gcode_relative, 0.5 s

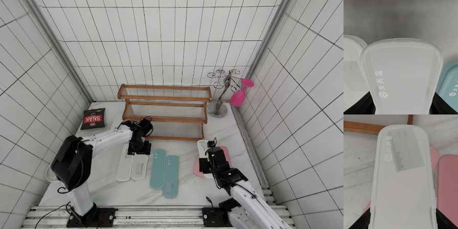R 235 -252 67, 61 4 -79, 6 -100 0, 72. L 291 112 41, -1 0 -100, -1 -100 0, 72. Camera -56 -59 791, 65 0 -76, -1 -100 0

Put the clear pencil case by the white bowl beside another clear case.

T1 G91 G1 X0.0 Y0.0 Z0.0 A0.0 B0.0 C0.0 S31.1
T2 G91 G1 X0.4 Y-0.6 Z-0.6 A-0.1 B-0.1 C0.1 S31.8
